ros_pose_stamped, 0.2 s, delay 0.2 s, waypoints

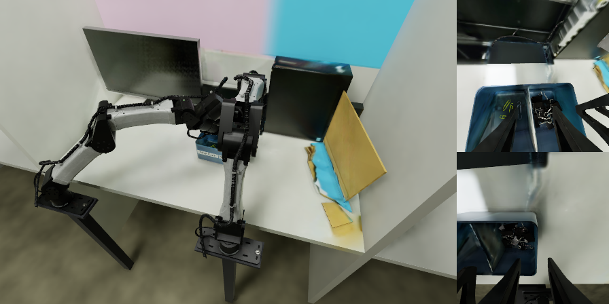R 382 -285 128, 7 1 -100, -4 -100 -2, 40. L 391 -179 136, 67 -24 -70, -13 -97 21, 51. Camera -280 -387 767, 65 18 -74, 26 -96 0
right_pose: {position: {x: 0.3818, y: -0.2848, z: 0.1277}, orientation: {x: -0.999, y: 0.023, z: -0.035, w: 0.008}}
right_gripper: {position: 0.0403}
left_pose: {position: {x: 0.3905, y: -0.1793, z: 0.1364}, orientation: {x: 0.922, y: -0.023, z: 0.367, w: 0.121}}
left_gripper: {position: 0.0511}

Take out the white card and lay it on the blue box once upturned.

right_pose: {position: {x: 0.3776, y: -0.2857, z: 0.1134}, orientation: {x: -0.999, y: 0.019, z: -0.026, w: 0.008}}
right_gripper: {position: 0.0389}
left_pose: {position: {x: 0.3906, y: -0.1794, z: 0.1215}, orientation: {x: 0.921, y: -0.022, z: 0.369, w: 0.122}}
left_gripper: {position: 0.0509}
